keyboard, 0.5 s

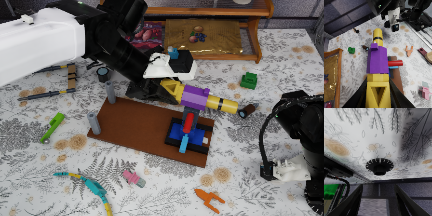R 346 521 184, 49 87 -11, 22 -1 97, 67. L 30 418 347, 74 67 -7, -30 24 -93, 38. Camera 590, 1 81 59, 100 -1 0

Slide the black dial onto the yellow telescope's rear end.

R> d10 f18 w5 i1 L> x10
